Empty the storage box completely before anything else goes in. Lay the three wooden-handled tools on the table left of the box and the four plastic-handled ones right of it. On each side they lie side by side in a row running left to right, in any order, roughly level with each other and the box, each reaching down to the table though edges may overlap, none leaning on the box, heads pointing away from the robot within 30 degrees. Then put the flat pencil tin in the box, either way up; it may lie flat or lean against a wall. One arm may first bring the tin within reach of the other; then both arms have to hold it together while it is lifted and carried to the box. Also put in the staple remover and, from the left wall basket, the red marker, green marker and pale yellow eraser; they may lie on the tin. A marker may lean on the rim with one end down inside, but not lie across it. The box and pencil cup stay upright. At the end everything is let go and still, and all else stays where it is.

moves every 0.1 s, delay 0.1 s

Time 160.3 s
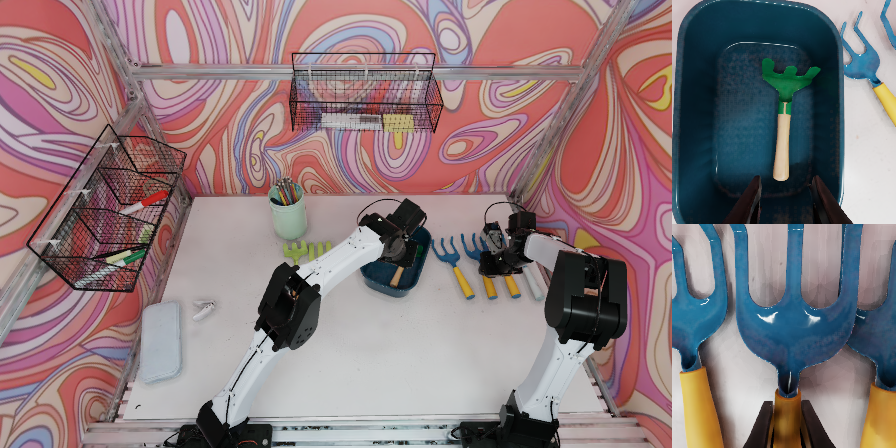C550 R608718386489595530599509509019 L543696383530587539590488457036

hold
hold
hold
R501499499500500499515 L503509506504503504500
R501499499500500499515 L506517512508507509500
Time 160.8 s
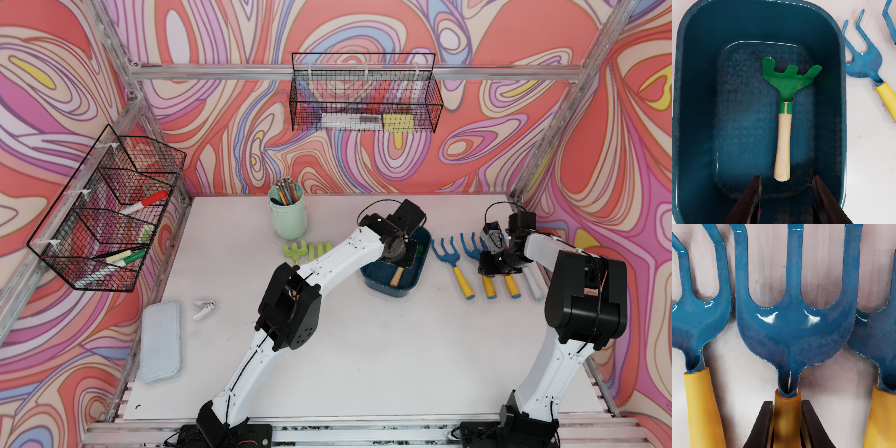C550 R608718387488594531599510509019 L542697383529587539590489457036

R500489494501500499513 L512531516509509511500
R499480489 L517541517508510511500
R499459489503500499500 L517537513506508508500
R499441491504500499500 L514528511505506505500
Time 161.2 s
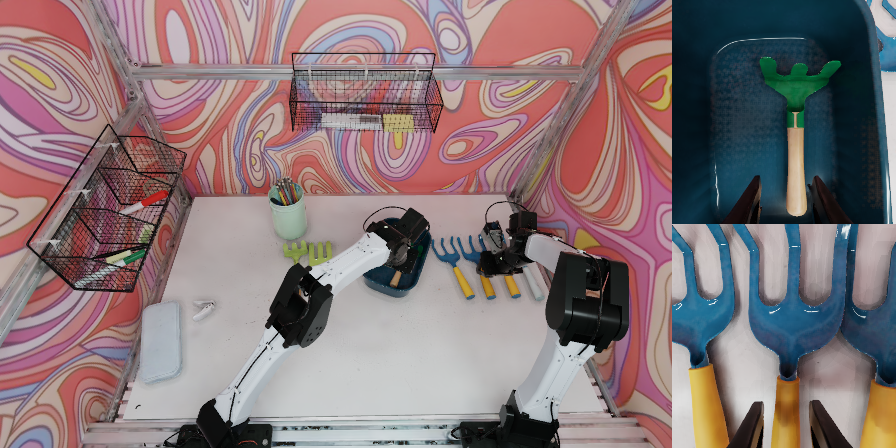C550 R607715386488594532599510509032 L544709387522588541587501450036

R500436497505500499500 L510517511504503502500
R501437504505500498500 L509510513503501500500
R501455503503500499500 L509506512
R500473499 L506506509
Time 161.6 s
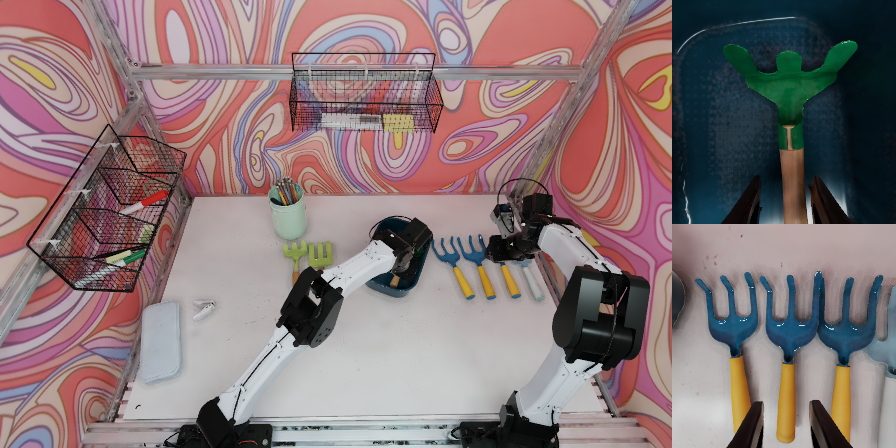C550 R608696388490591540599507510032 L547718389520589542585506447036

R500488494 L503504504
R499494494 L502500503
R500496496 L503497503
R500496497 L503496503
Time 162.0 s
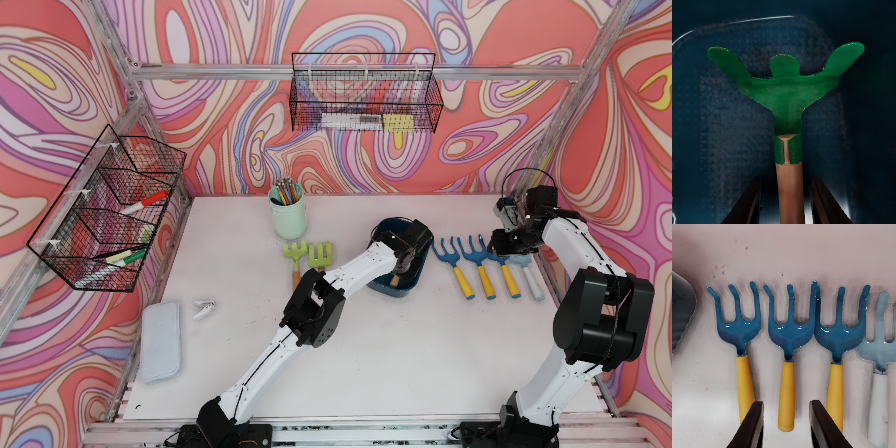C550 R608692388489591539599507510032 L547720390520589542584506447036

R501495498 L503496503
R500495499 L503496503
R500495500 L502497502
R501496500
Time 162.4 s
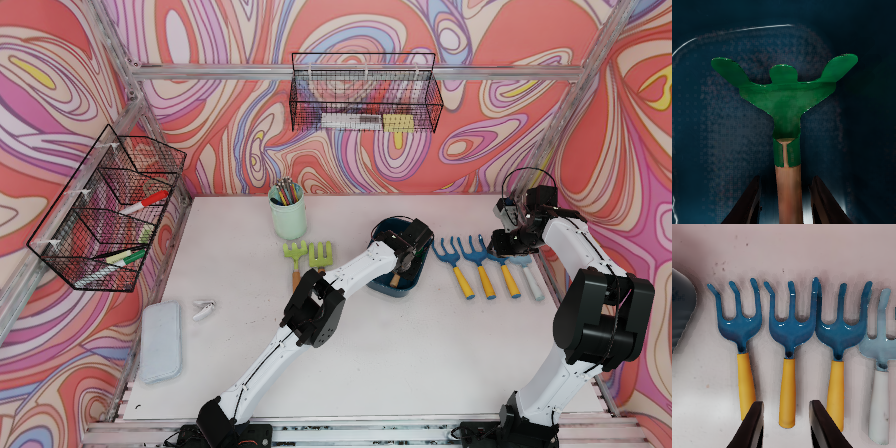C550 R608692387489592538599508510032 L548719390521588542584506447036

R501497500
hold
hold
R501498500
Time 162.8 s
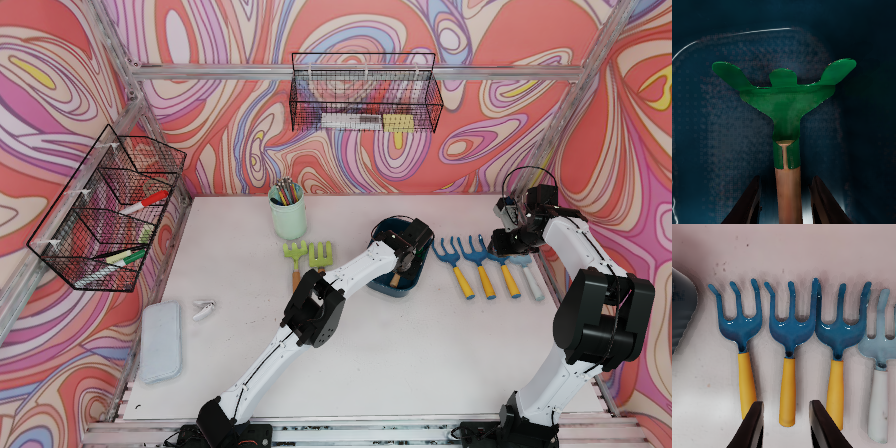C550 R608692387489592538599508510032 L548719391521588543584506447036

hold
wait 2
L500500499500500500464
L500500499500500500464
L500500499500500500483
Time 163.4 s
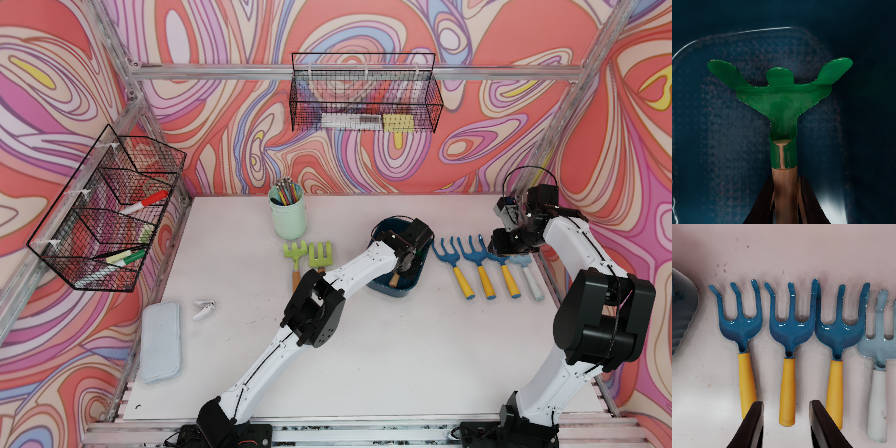C550 R608691387489592539599508510032 L548719391521588543584506447017

L500499500500500500484
L498489500501500500484
L495479500501499499490
L494462500503499497490
L494446501504499496490
L497418508509496488490
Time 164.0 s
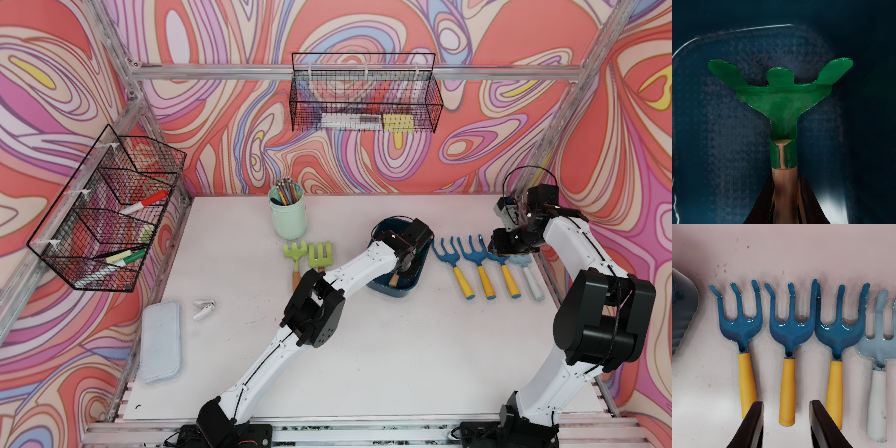C550 R608691387489592539599508510032 L547719390520588542584506447017

L502393518515492480490
L473405515512484479490
L443430508507477481490
L419463502502473484490
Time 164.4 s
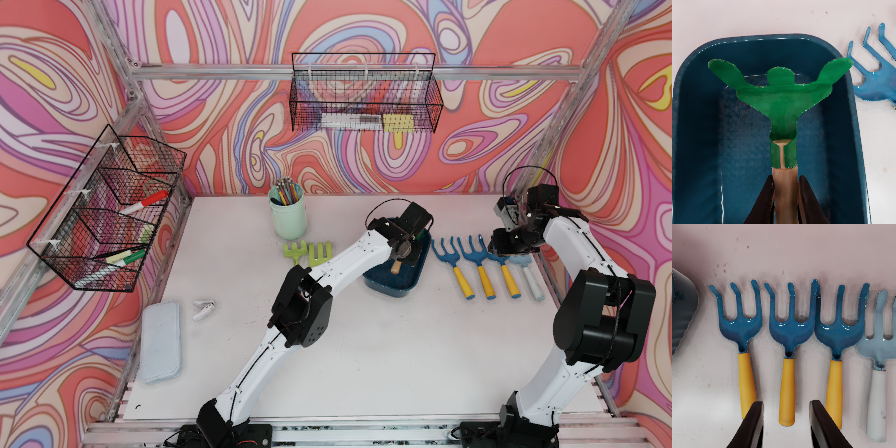C550 R608691387489592539599507510032 L544699391526583549588500453017

L416479507502472484490
L431501507502477487490
L445514506502482490490
L468528503501489494490
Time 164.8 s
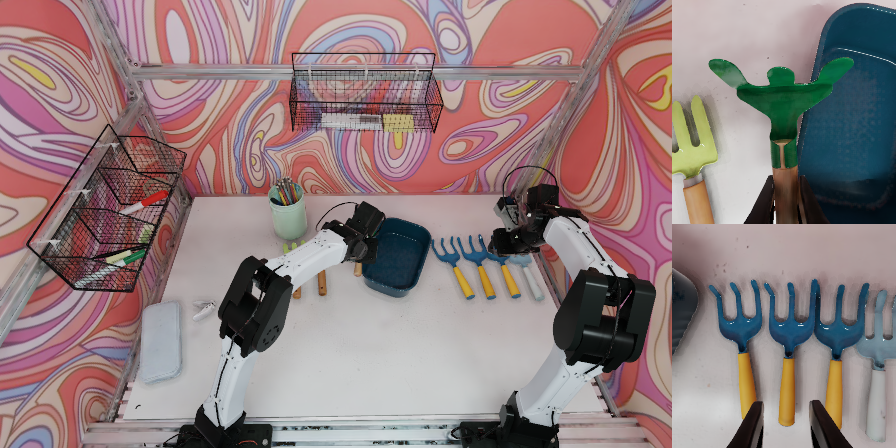C550 R608691387489592539599507510032 L514701390517585550598493479017

L482536500499494497490
L496528502500498498490
L501526505499499499490
L501522505
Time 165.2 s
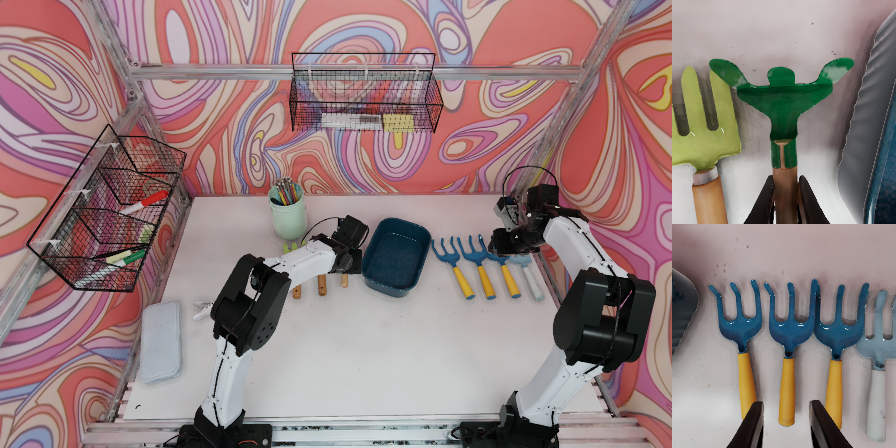C550 R608691387489592539599507510032 L507713388513587548599493486017

L500517503498499499490
L500506504
L501500504501499497490
L502497504502499497490
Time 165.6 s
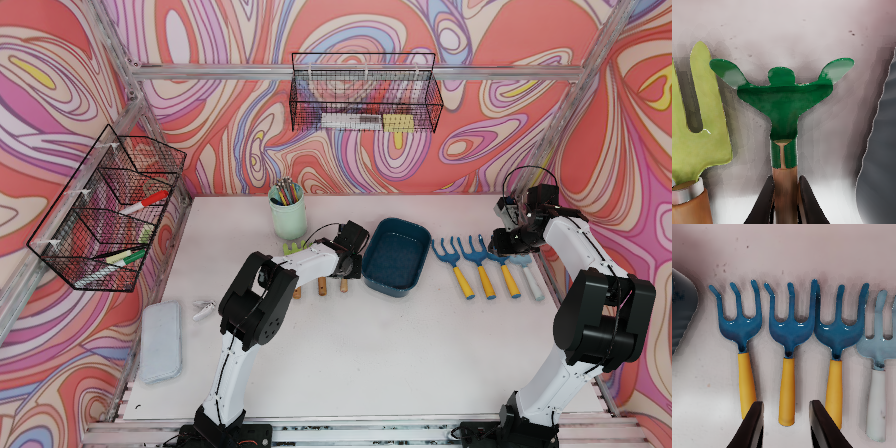C550 R608691387489592539599507510032 L507719388511588546599495486017

L502498504501499497490
L501498503501499497490
L501498503
L501498503
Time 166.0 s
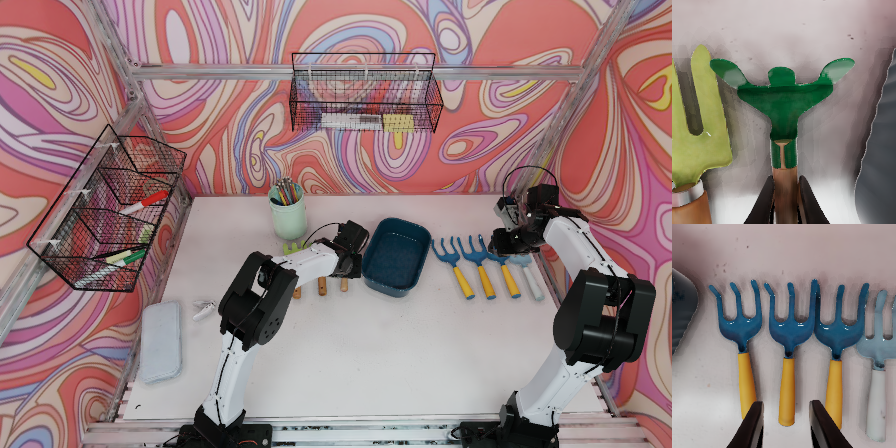C550 R608691387489592539599507510032 L507718389511588547599494487017

hold
hold
hold
hold
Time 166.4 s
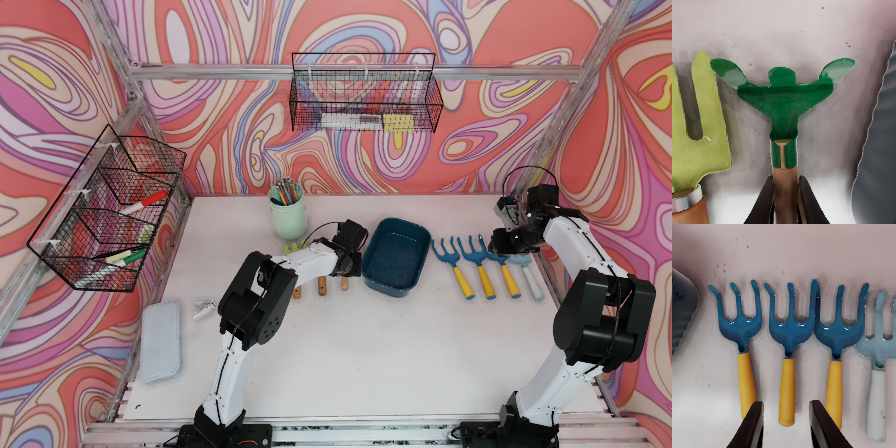C550 R608691387489592539599507510032 L507718390513587547599492487017

hold
hold
L495491494500501501540
L492481489499501501540
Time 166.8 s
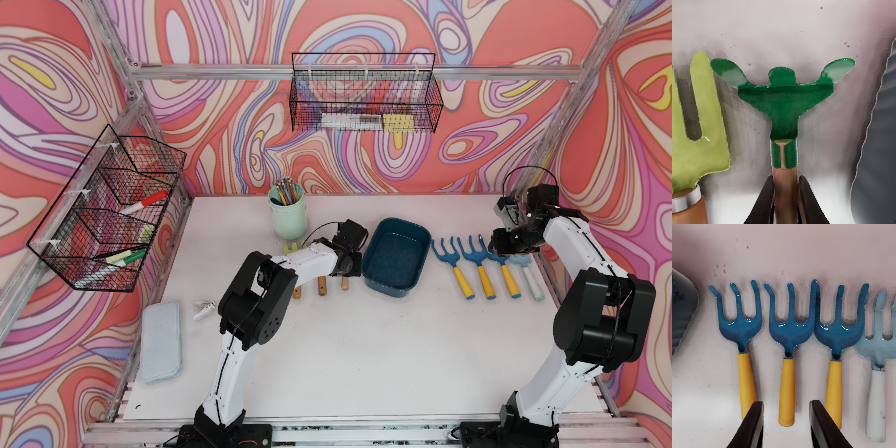C550 R608691387490592539599507510032 L507718389513587547599492487022

L488451495504500499540
L486419504510499496540
L466415497513497496535
L448426486514495499516
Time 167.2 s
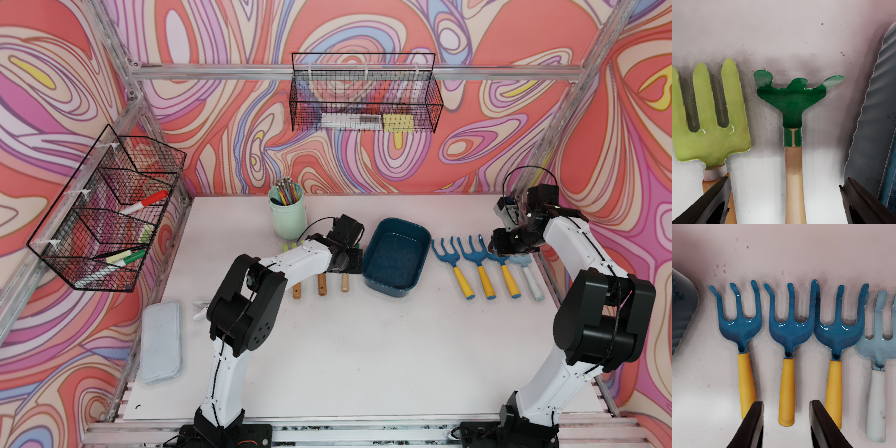C550 R608691387490592539599507510032 L504707389514585550599490488087

L429459468510493503500
L421484459507491507500
L420497457506492508500
L422496458508492508500
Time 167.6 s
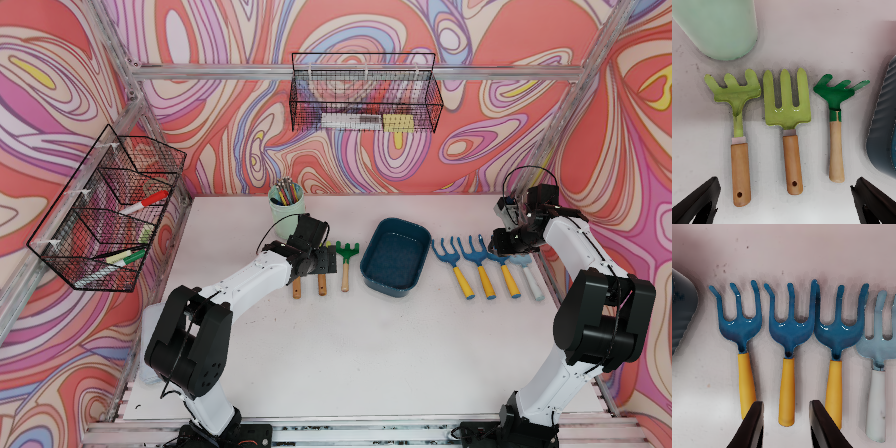C550 R608691387490592539599507510032 L485694380511581558599490495095

L425491461510493507500
L427489463511494506500
L429491464510496506500
L431494462509498506500
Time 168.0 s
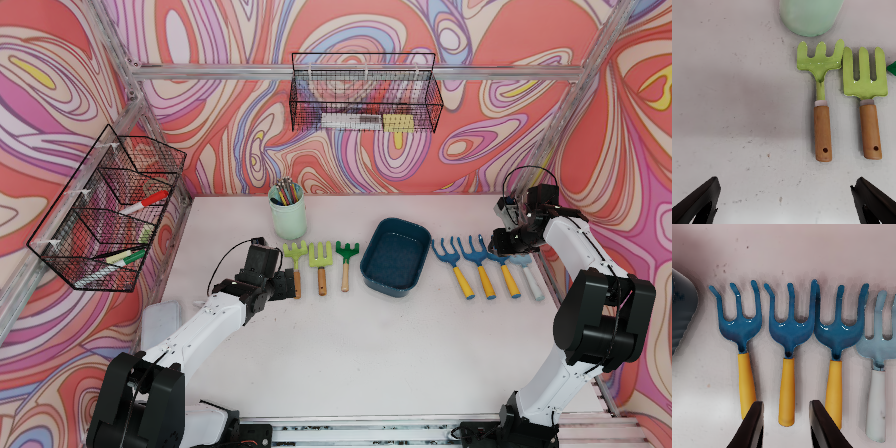C550 R608691387490592539599507510032 L455696363498578563600496509095

L438498460507501505500
L444500458507503504500
L452502456505507504500
L460505453504510503500
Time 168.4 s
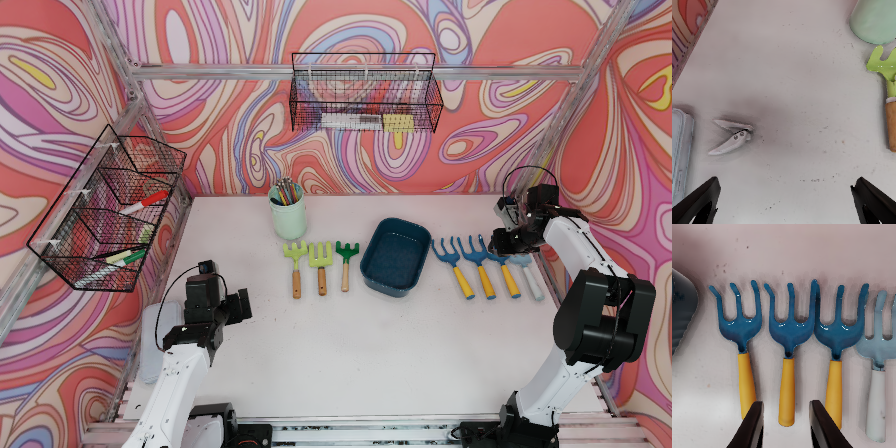C550 R608691387490592539599507510032 L429695349487571569598498520095

L470506452503513504500
L477507451503515504500
L481506451502514504500
L481506452502512504500
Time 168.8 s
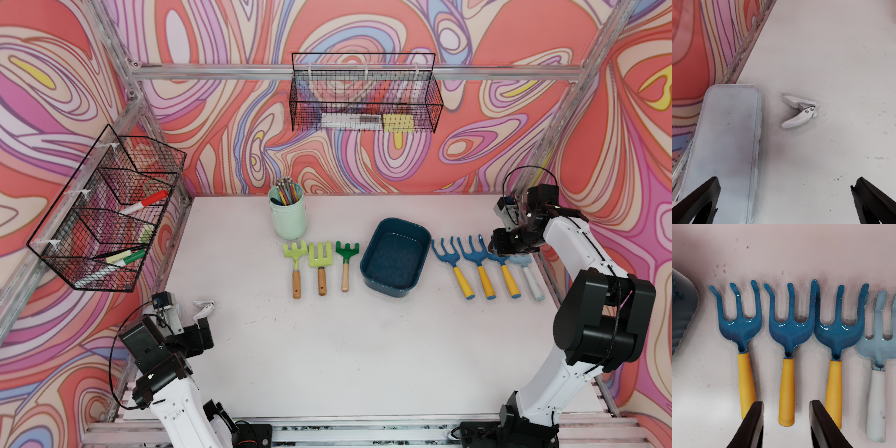C550 R608691387490592539599507510032 L412695334479567572596501526095

L484505456502509501500
L483501462503506499500
L489493478505507501500
L493488489505508503500
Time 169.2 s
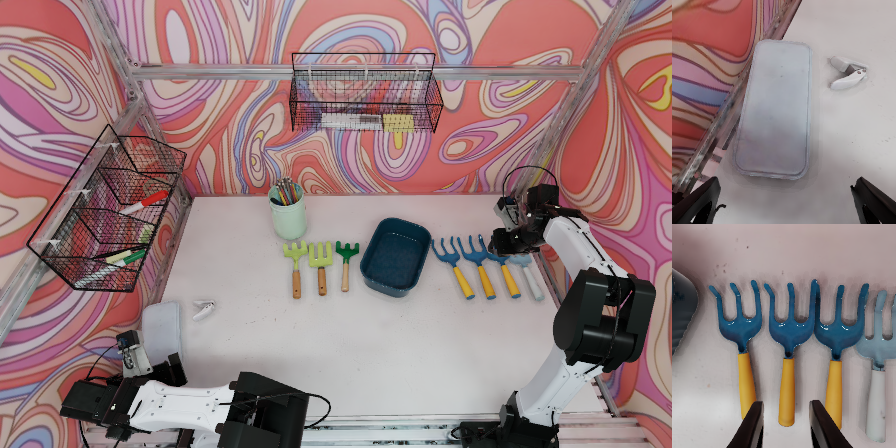C550 R608691387490592539599507510032 L399701313476570567594498535095

L501488501505509504500
L504487505505508504500
L504488506504506503500
L504488506504505502500
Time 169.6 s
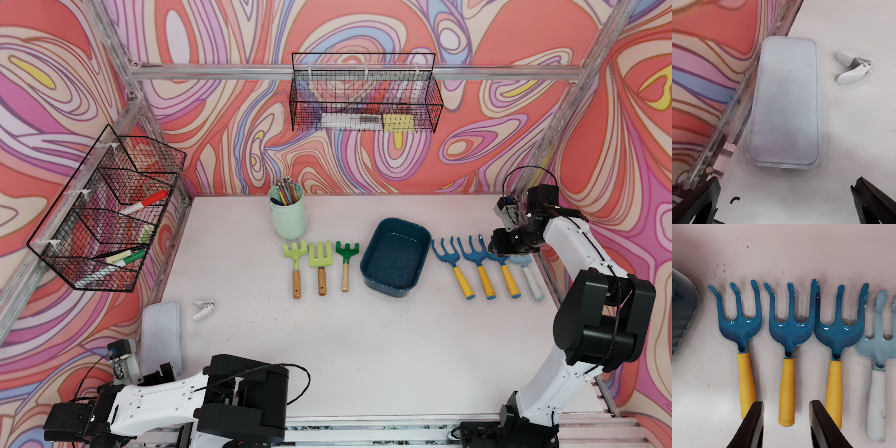C550 R608691387489592539599507510032 L397701311478569569595499531095

L503489506504504501500
L503489506504503501500
L502491505503503501500
L502494503
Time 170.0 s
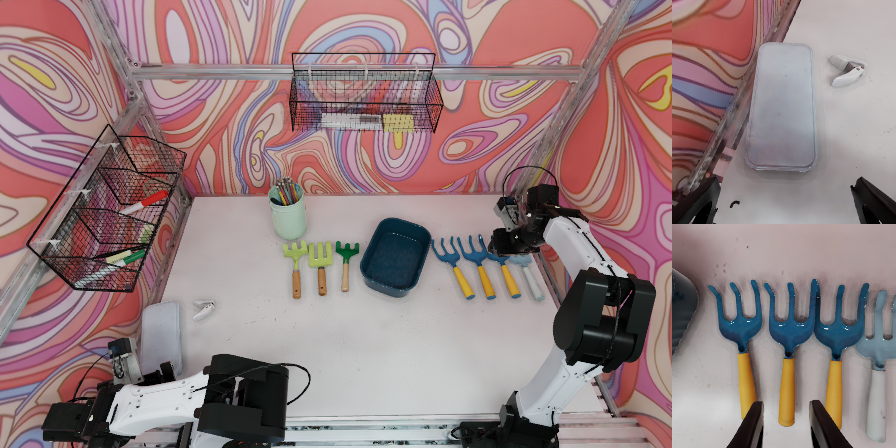C550 R608691387489592539599507510032 L397699312479567571596500529095

L501496502
L501499501
hold
hold
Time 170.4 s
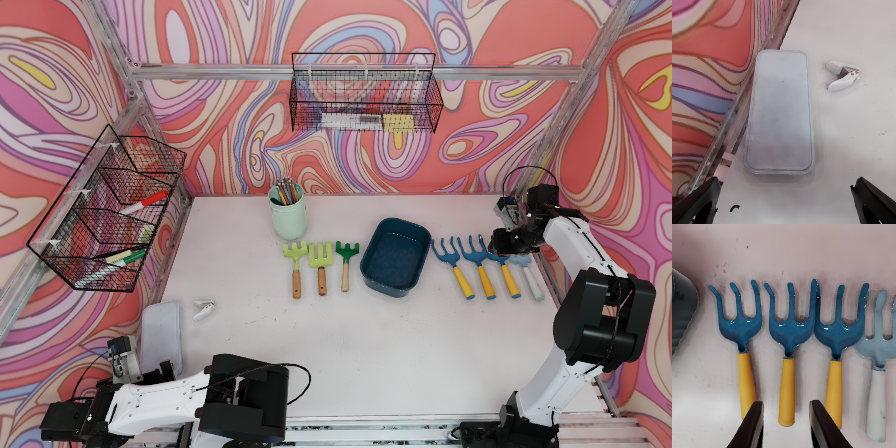C550 R608691387489592539599507510032 L398698312479566572596500528095

hold
L486507499500500508500
L472514499500500516500
L472531498500497512500
L476544496500493505500
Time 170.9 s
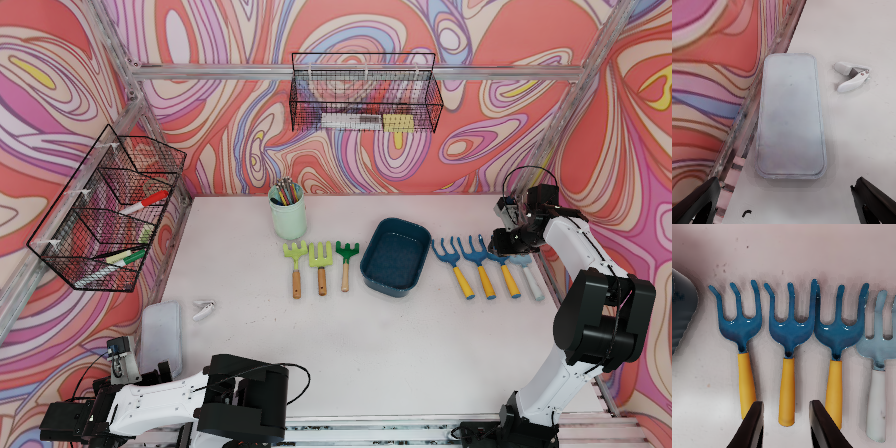C550 R608691387489592539599507510032 L394700312475564573596507527095

L484544502500493499500
L488538508500493497500
L493527515499497498500
L496520519498499499500
